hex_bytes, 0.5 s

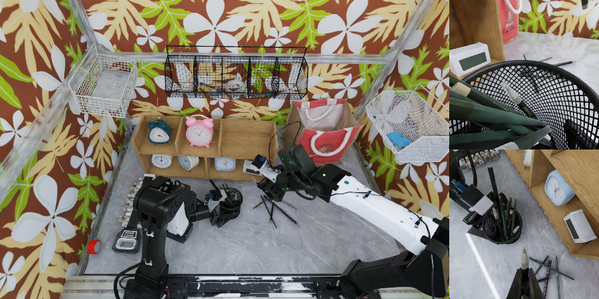R 129 671 402, -55 76 35, 53 -2 85, 6. L 30 825 406, 92 19 35, 35 -1 -94, 83. Camera 872, 1 77 64, 100 -1 0

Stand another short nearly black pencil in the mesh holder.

9FF6859AD80CAC97FAFFF8008008008008008002C6
